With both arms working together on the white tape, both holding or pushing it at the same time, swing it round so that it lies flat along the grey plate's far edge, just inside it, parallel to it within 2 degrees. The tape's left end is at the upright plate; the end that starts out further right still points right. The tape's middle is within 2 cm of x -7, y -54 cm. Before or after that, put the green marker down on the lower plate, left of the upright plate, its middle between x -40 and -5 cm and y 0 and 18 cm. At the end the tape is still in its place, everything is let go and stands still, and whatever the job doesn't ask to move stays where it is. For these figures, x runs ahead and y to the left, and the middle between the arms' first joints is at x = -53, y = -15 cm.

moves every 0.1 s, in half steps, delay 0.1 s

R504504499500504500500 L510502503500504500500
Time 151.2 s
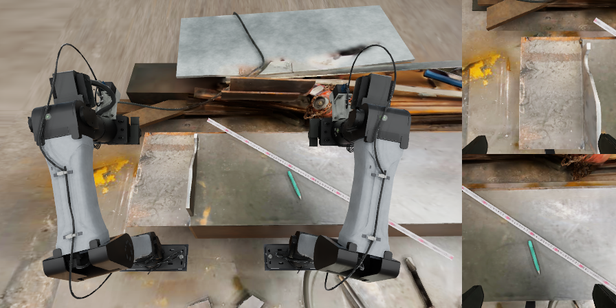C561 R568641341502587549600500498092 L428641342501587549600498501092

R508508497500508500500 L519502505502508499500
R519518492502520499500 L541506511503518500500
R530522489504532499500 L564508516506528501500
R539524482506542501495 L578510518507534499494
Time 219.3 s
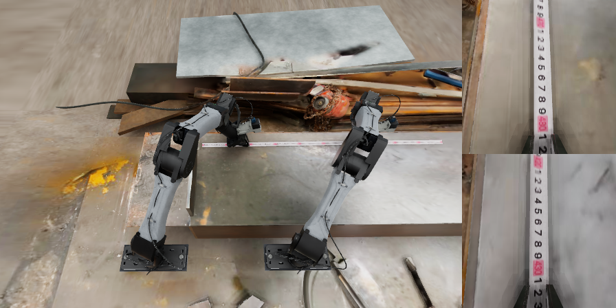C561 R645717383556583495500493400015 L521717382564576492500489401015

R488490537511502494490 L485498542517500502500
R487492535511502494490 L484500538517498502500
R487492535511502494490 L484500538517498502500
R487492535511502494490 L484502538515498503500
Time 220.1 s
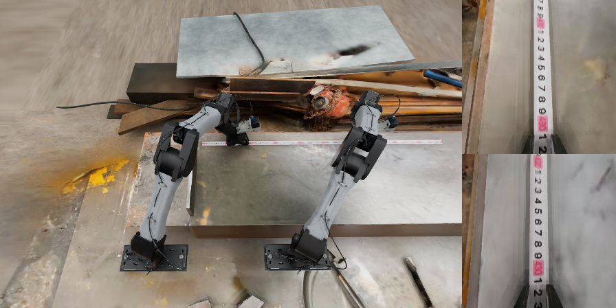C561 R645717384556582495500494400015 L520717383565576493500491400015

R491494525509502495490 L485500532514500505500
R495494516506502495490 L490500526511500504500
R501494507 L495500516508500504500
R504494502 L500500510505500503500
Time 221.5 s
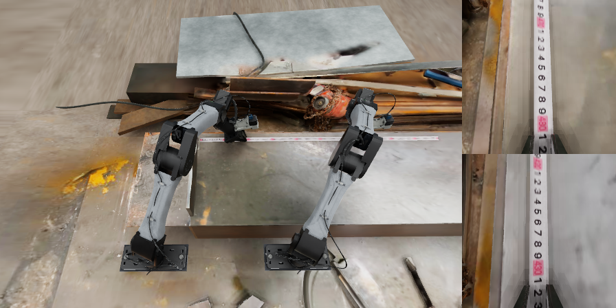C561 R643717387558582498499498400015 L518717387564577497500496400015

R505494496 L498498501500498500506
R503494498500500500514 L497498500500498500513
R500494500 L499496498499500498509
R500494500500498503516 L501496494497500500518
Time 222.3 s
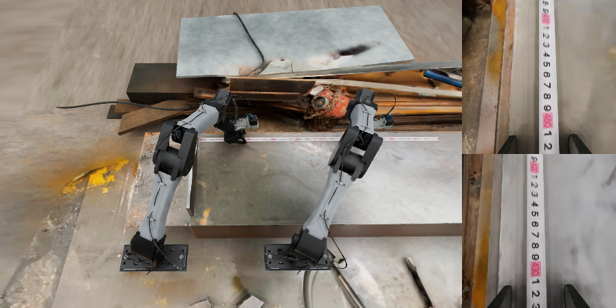C561 R643716387559581497498497400045 L518717388562578499501498400044

R500496503 L504494492
L504494492
L502494493
L502494493
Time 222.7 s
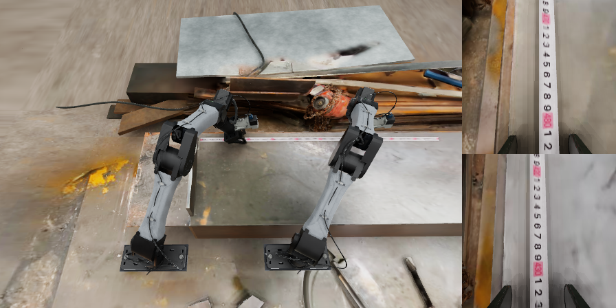C561 R643715387559581498498498400045 L518717388562578499501498400044

L504496492
L504496492
L502496493
L501496494
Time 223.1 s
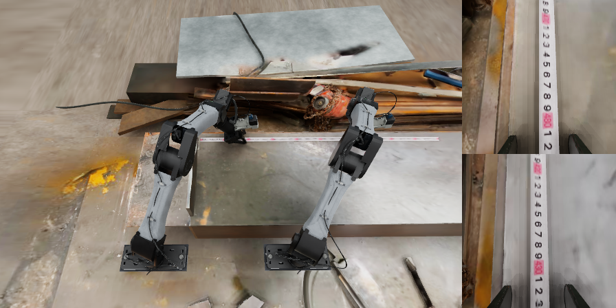C561 R643716387558581498499498400045 L518717388562578499501499400044

L501496494
L501496494
L502496493
L502496493
L501496494
L501496494
L501496494
L502496496
L503496498
R500496500 L503492498
R500494500 L502490499
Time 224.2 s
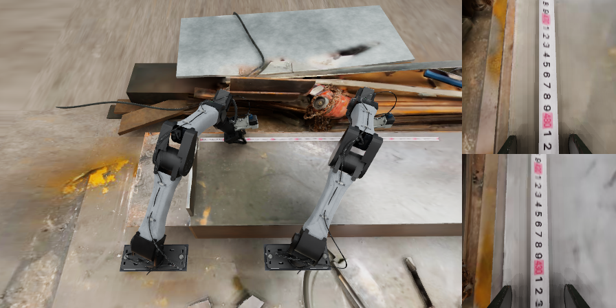C561 R643716387558581497499498400045 L518717388563578499501498400044

R500486503 L502480499
R501476504 L501472502
R497464505503500498506 L501458504502500499507
R492454506503500498506 L503444510503500498507
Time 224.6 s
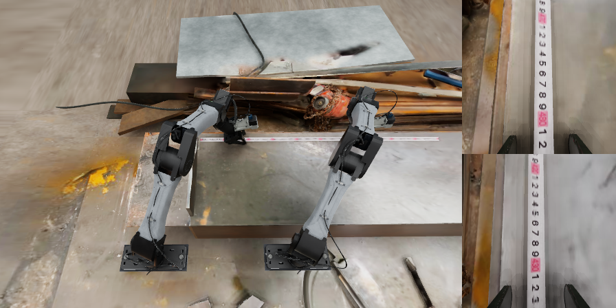C561 R643714387557582496499496400048 L517717386562578496501495400047

R481434505503500498505 L500422516508502497506
R473412511508500497500 L498398524512502496500
R465400517511500494500 L500376536519502492500
R463388521515502493500 L500360543526502487500
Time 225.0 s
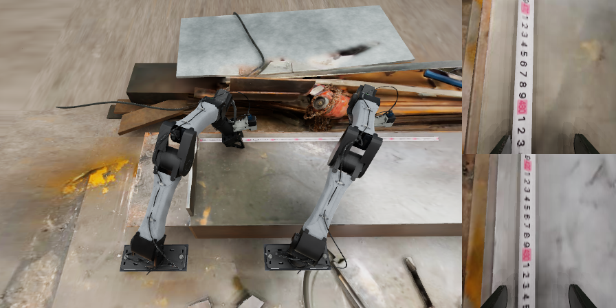C561 R639711384555583492501490401053 L515713382558581489502485401053

R473390521518502491500 L502368542527504486500
R482400519520504490500 L504376538529504485500
R491422512517504489500 L511386537529506485500
R496438508514504492500 L513396533529506485500
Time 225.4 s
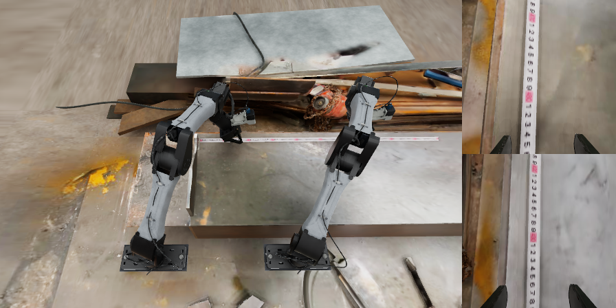C561 R635702386555583494501493400053 L513708384558581490504485401053

R498448507512504493500 L516404533529506485500
R498450507511504491500 L515410532527506486500
R498450507511504491500 L515412532527506486500
R498450507511504491500 L515410532527506486500
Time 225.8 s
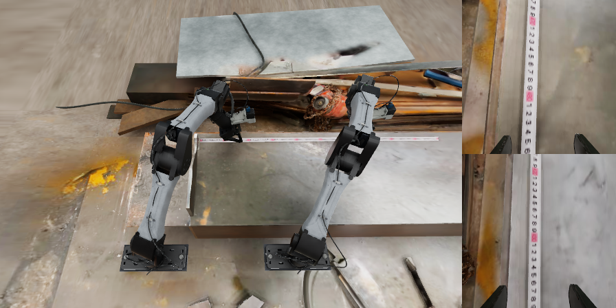C561 R635701386556583495500493400053 L513706385558581491503486401053

R498456507511502494500 L513422526523506487500
R499468506508502497500 L510442515517504489500
R501486502 L506470505508502494500
L506496501
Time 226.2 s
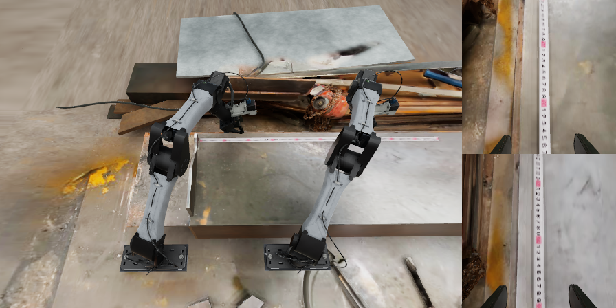C561 R635695387558581498499499400053 L514695388562578498501497400053

R499508498 L504508499
R499508498 L503510500
R499508498 L503510500
R499508498 L502510499
R499506498 L502510499
R499506498 L502510499
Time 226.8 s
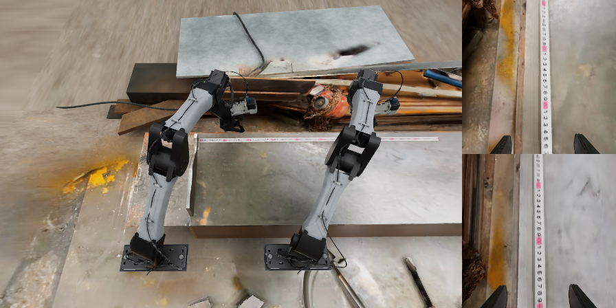C561 R635695387558581498499499400053 L515695388563578499501498400053

R500506500 L499510498
R500506500 L499510498
R500506500 L499510498
R501506502 L499510498
R501506502 L499510498
R500506503 L499510498
R500504503 L499510498
R501504502 L499510498
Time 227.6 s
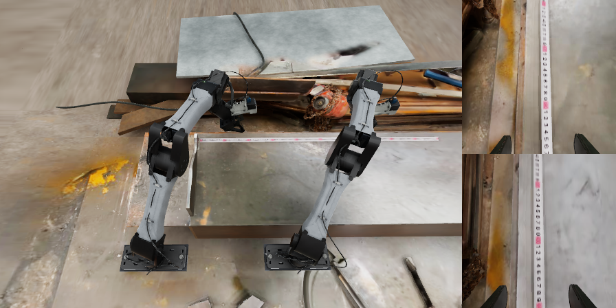C561 R635695387558581498499498400053 L515695388563578499501498400053

R500506500 L499508498
R500510500 L500508497
R500510500 L500508497
R500508500 L499508498
R500508500 L499508498
R500508500 L499508498
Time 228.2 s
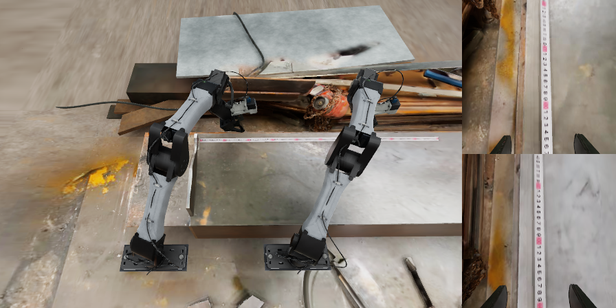C561 R635694387558581498499499400053 L515695388563578499501498400053

R500508500 L499506498
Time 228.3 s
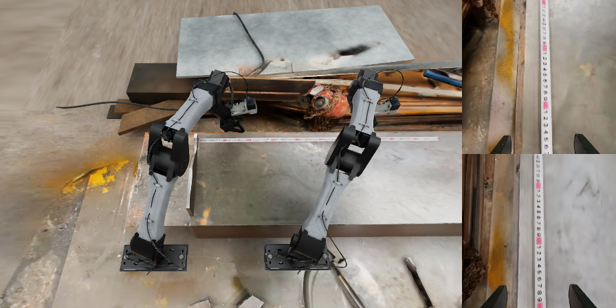C561 R635694387558581498499499400053 L515695388563578498501497400053

done
